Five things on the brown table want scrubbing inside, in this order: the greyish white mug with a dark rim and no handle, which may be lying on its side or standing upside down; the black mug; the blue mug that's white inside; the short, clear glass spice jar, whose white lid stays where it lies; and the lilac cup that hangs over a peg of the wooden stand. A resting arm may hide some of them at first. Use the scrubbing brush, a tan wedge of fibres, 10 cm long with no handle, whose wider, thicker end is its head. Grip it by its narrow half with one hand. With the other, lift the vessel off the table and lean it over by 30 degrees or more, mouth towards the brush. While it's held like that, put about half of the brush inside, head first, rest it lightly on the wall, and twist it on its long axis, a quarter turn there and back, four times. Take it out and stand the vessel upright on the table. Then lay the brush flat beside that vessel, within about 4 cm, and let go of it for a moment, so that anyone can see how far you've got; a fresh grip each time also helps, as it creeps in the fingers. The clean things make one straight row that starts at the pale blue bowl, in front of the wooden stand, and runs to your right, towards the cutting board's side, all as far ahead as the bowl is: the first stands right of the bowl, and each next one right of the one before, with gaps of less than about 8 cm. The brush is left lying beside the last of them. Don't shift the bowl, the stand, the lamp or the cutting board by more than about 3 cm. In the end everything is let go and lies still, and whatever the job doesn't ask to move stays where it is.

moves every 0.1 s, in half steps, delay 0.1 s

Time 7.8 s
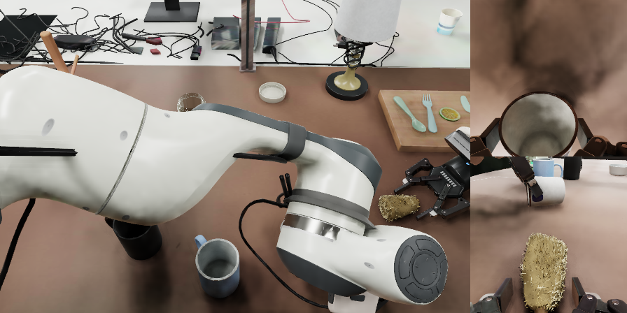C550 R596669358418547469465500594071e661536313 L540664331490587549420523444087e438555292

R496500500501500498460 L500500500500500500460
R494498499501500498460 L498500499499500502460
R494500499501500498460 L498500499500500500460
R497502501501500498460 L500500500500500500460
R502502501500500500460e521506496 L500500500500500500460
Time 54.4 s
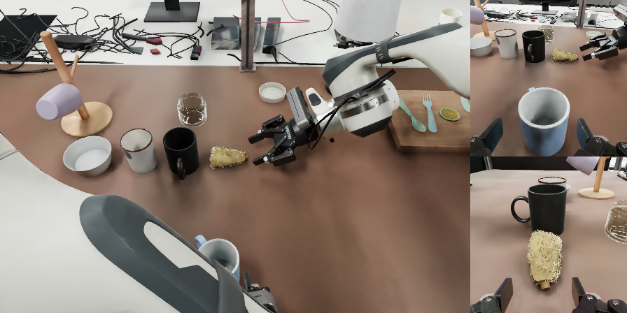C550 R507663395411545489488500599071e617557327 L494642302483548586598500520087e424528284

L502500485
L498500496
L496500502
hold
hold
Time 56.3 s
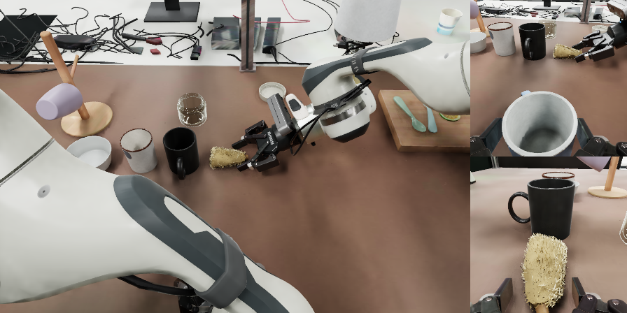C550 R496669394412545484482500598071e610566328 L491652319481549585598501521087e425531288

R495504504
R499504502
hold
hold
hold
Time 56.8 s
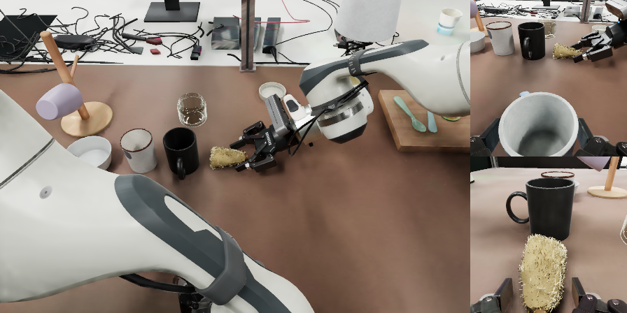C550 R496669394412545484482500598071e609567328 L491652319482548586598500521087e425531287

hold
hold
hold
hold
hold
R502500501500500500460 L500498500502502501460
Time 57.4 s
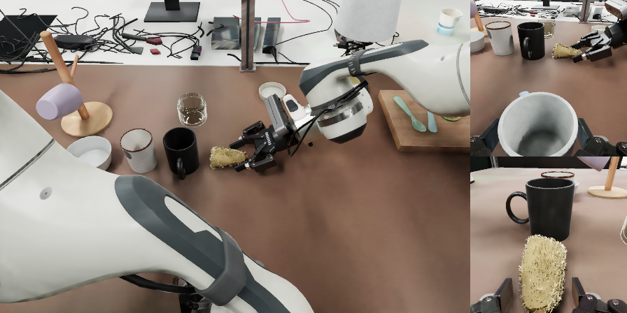C550 R495669394412545484482500598071e609567328 L491652319482548586598500521087e425531287

R502498501501500498460 L500498500502502501460
R503500499500500500460 L498498499500500500460
R502502497500500500460 L500498500500500500460
R502502497500500500460 L500498500500500500460
R502502497501500498460 L500498500500500500460
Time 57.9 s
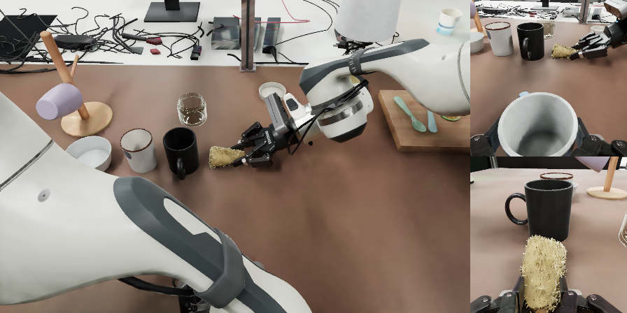C550 R495668395412544484483500598041e609567328 L491652319483548586598500520081e425531287

R505494499501500498460 L500490500
R508486498500500500460 L500480500
R519460499497498498490 L496460502500502504490
R526438503494500499490 L494444503497502510490
R541416501488500493490 L485456522492506526490
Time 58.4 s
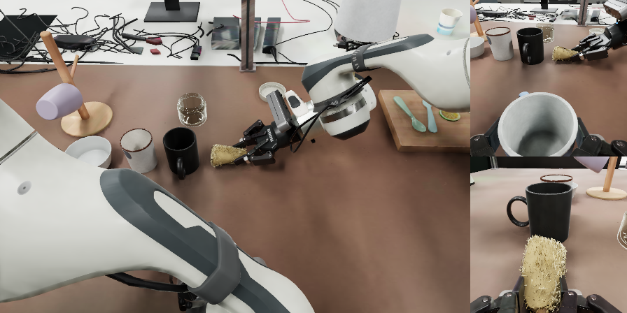C550 R498662395412545484483502598041e611561327 L490645320482548586598503519081e422528287

R552412493482500492490 L478476538487510539490
R565406484475500488490 L476504562483512546490
R570400483470500485490 L483512573481516549490
R569406468466502476490 L499508582482518547490
R562412460463504472490 L510508587482520543490
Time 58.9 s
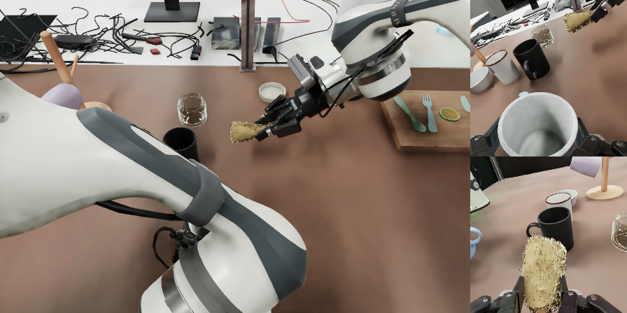C550 R512641393417550475486524596041e617544321 L486643333473551582591540505081e418526290

R549434447462508466490 L527500594483522538490
R539448440461508464490 L535494599482524536490e499516525
R522470434464510458490 L549482604482528531490e498514524
R510478430466514455490 L558476605481530528490
R506482437472514456490 L554474595485528526490
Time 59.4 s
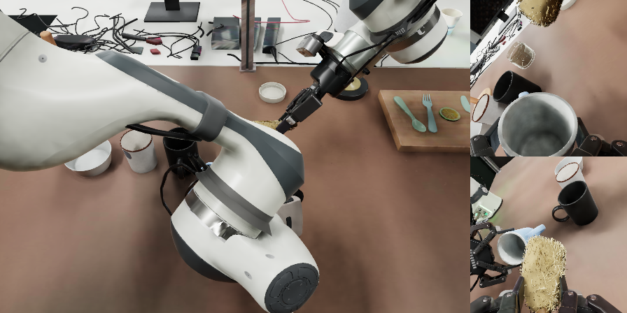C550 R522628377436566461512559580041e616529310 L495641360475556579569568474081e417531298

R509482445475512463490 L543480582487524523490
R513480469484508475490 L527490550493516517490
R514482483490506485490 L516492528496510511490
R508486493494504494490 L506498510499504506490
R503492495 L502498504
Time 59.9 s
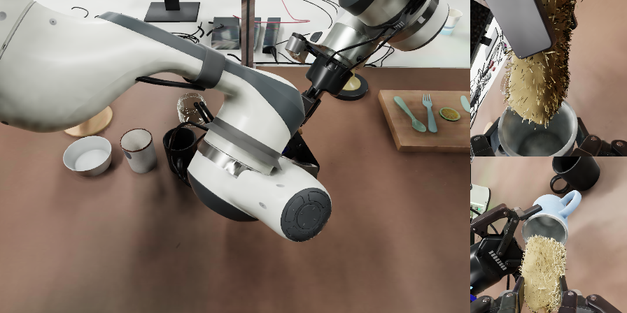C550 R524624369447572456530565570041e613524305 L501638372477558578555574461081e417534302

hold
hold
R500494500
R500494500
R500496500
hold
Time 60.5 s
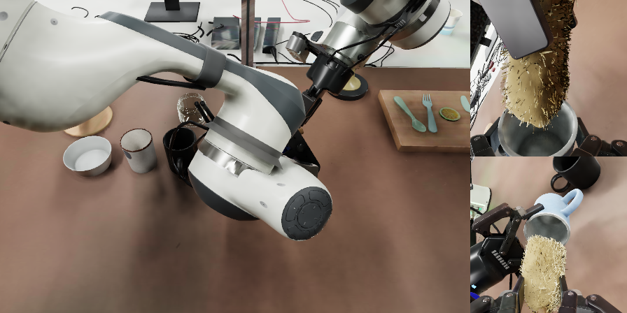C550 R524624369447572455530565570041e613525305 L501638373477558578555574461081e417534302

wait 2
R496502500
R489508498
R470524499
R455536502
R445542503
R447540504
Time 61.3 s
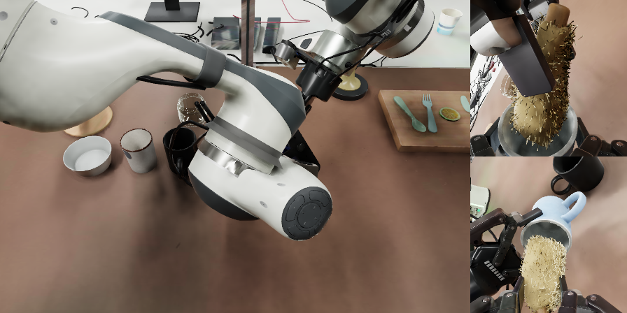C550 R516630369447572455530565570041e610528307 L501638373477558578555574461081e417534302

R461530508
R473526507
R486516508
R493510505
R498506503
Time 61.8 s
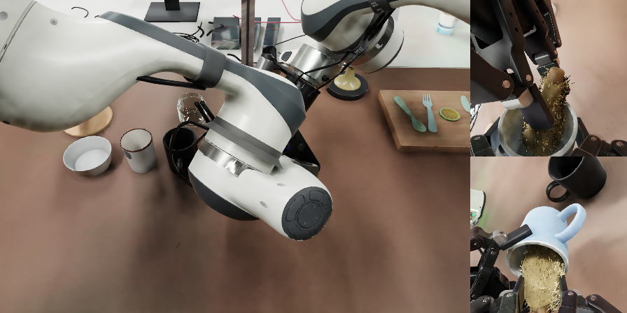C550 R510635370447572455530565570041e606533310 L501638373477558578555574461081e417534302

R499504502
hold
hold
hold
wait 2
R503500499480514495490
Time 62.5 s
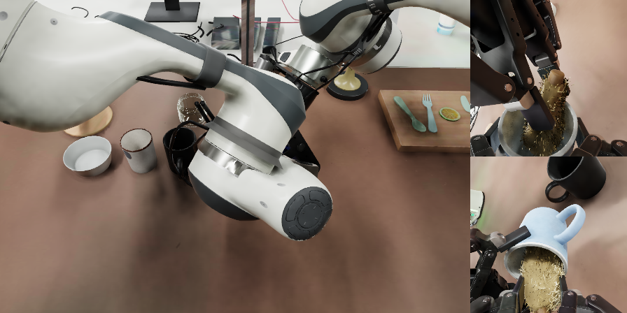C550 R509636370447572455530565570041e607535312 L501638373477558578555574461081e417534302

R502500497461526491490
R502500492430544490490
R502498489409558485490
R502496489404560486490
R501492487405560485490
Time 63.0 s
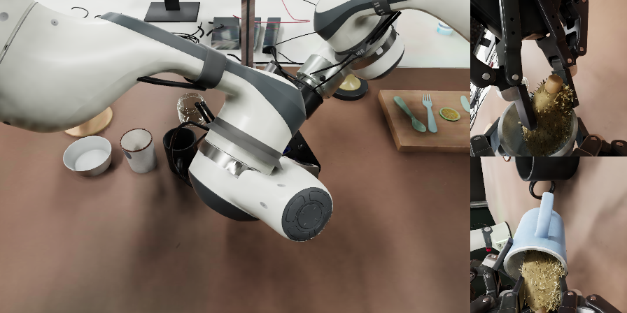C550 R509634368431544443555584499041e610541317 L501638372478558578555574461081e417534302

R496490484406562483490 L498498503
R496490484406562483490
R496492486426548488490
R497492485445534491490
R496494486473516494490
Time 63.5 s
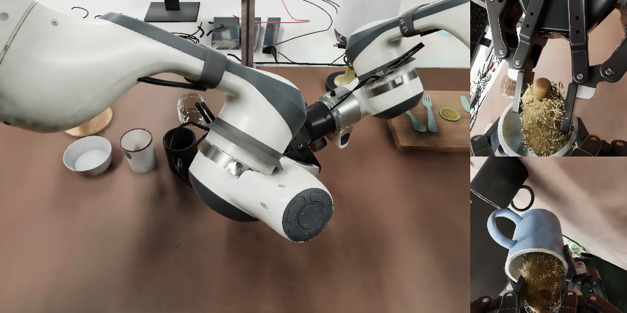C550 R508632367410516460543545422041e616541319 L501638372477558578555574461081e417534302

R498498487494504499490
R500498488
R502502489
R502502489
R502502489
R502502489
R502502489
R504506489519484504490
R506508490540470507490
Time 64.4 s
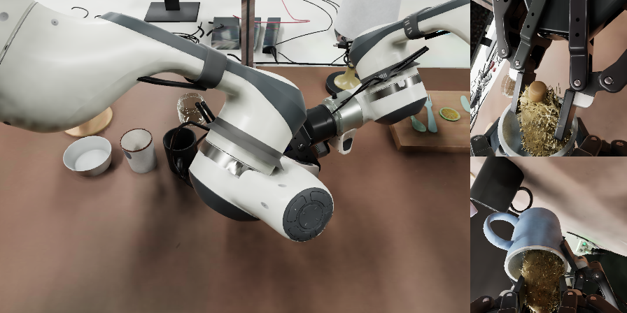C550 R508631367410517460543548424041e615540318 L501638372477558578555574461081e417534302

R509516496568452509490
R509520501590440512490
R510522503596434514490
R508518507594436513490
R507518511594438513490
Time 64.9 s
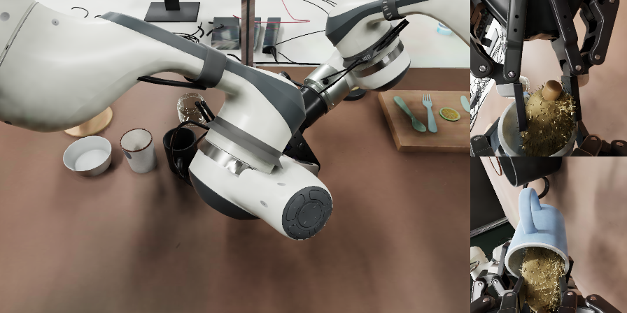C550 R509634368432546443553585506041e610541317 L501638373477558578555574461081e417534302

R507512511596438514490 L500500496
R506508510577452510490 L500500496
R504506505555466509490 L500500496
R506504497505496503490 L500502496
R506502494466522494490
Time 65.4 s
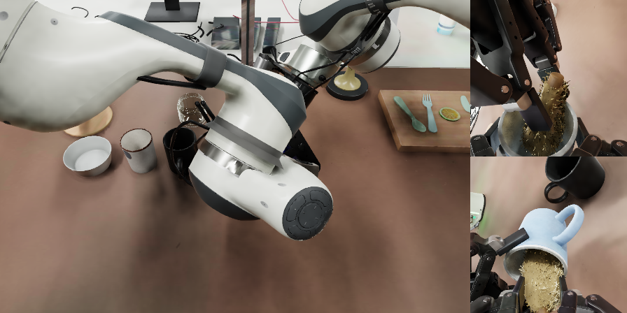C550 R509635369447571454534567565041e607536313 L501638373477558579555574461081e417534302

R507500492430544490490
R502498492409558485490
R501494487403560484490
R499494486405560485490 L498498503
R497490485405562485490 L498496503
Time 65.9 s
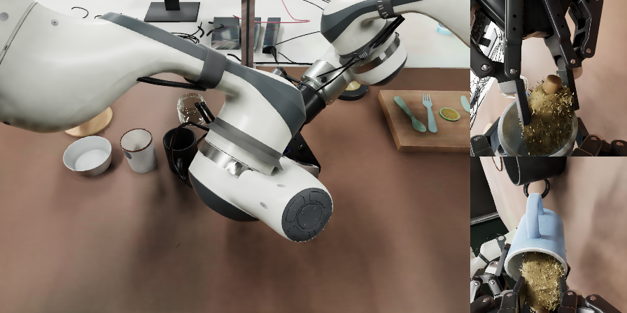C550 R509634368426537444556580478041e611542319 L501638372478558578555574461081e417534302

R496490484405562485490 L498498503
R497492485426548488490
R497492485446534490490
R498496487493502496490 L500498504
R503504488535476507490 L500500504
